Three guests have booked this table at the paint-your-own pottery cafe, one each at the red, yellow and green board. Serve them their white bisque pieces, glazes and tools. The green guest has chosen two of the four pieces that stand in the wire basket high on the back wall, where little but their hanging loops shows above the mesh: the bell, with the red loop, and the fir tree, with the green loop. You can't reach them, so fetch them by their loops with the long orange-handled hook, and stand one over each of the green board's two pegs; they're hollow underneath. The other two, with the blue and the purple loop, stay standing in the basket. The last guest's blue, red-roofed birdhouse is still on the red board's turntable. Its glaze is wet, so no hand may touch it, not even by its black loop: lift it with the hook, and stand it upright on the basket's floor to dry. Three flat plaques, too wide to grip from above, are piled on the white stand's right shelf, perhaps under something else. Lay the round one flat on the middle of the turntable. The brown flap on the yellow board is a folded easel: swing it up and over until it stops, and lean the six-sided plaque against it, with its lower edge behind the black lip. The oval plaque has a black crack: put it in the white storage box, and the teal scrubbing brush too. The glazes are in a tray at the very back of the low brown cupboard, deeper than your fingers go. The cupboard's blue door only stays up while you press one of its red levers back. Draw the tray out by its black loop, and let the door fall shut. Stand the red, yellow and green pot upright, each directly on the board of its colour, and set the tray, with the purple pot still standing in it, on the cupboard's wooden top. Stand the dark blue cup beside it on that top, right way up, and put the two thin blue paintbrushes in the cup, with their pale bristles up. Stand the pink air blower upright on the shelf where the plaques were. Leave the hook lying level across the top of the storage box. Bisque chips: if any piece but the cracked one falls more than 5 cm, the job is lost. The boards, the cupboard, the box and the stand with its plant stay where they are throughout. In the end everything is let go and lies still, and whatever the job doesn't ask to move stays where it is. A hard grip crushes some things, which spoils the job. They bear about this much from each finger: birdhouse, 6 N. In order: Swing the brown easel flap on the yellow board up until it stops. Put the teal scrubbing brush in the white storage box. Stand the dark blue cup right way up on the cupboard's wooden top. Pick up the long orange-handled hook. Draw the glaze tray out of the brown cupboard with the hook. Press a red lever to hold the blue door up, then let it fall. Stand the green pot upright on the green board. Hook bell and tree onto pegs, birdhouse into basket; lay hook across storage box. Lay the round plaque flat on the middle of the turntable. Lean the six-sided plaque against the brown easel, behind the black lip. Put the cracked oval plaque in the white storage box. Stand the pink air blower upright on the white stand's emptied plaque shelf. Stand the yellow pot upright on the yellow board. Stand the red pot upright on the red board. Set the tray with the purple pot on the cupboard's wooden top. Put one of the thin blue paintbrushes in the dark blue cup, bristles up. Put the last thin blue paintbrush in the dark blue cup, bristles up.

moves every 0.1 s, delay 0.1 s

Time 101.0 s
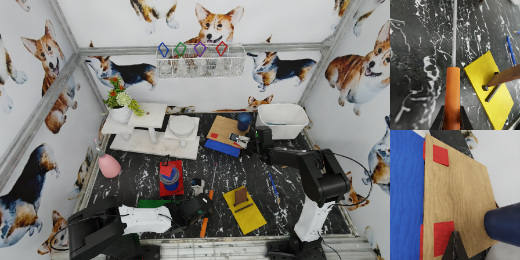C549 R550701404458554572542441569000 L510708328552567553584449482016

L492495496501496500490
L492496495501497500490
L493495493501497500490
L494495495501497500490
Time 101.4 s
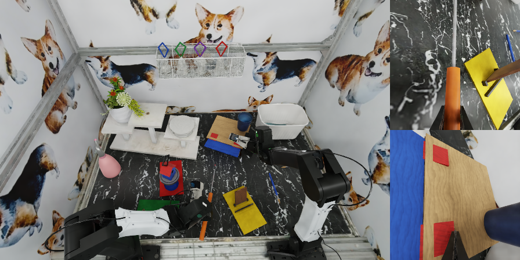C549 R550701404458554572542441569000 L509708326552567553584449483016

L495495495501498501490
L495497495
L495497496
L495497499
